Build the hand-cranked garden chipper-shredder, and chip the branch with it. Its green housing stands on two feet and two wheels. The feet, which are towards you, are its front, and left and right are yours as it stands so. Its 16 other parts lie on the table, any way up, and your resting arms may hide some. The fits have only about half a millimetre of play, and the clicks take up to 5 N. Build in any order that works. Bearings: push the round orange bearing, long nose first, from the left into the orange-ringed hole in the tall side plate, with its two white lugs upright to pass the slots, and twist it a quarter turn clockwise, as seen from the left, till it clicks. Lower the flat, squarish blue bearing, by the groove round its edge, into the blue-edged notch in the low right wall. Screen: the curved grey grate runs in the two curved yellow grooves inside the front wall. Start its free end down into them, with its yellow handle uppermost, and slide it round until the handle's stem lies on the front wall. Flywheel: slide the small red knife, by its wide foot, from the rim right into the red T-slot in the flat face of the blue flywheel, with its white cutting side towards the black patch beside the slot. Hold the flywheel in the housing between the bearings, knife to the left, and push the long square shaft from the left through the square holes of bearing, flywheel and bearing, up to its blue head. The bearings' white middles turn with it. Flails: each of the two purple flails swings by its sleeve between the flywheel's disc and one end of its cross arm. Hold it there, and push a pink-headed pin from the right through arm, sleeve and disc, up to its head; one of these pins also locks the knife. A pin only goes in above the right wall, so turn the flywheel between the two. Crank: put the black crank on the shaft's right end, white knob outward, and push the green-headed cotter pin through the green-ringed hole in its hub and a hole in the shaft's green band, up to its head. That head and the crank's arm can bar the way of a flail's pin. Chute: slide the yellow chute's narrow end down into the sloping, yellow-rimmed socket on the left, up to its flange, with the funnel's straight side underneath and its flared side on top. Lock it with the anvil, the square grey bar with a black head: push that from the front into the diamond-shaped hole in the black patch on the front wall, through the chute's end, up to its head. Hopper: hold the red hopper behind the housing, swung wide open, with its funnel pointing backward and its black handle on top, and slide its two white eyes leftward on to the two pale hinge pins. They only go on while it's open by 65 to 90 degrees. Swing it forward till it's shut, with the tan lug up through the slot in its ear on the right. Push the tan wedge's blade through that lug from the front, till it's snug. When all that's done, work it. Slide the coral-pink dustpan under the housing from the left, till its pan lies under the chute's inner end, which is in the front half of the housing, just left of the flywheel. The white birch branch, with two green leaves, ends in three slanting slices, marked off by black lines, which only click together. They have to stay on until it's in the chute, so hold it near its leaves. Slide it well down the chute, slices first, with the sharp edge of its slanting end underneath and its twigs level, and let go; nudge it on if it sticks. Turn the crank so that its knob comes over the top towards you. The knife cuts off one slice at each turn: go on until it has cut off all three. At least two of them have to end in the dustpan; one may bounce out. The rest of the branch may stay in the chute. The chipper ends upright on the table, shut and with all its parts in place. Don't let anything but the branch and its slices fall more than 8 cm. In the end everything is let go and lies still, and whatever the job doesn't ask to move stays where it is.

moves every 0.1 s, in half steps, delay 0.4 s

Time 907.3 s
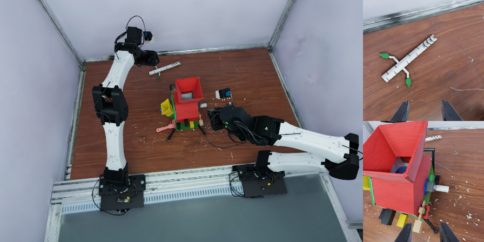C563 R530681355458553574591522535028 L469698438536578551592478469034

L490526521495488508500
L490526517495490508500
L491528509495492510500
L493526511497492508500
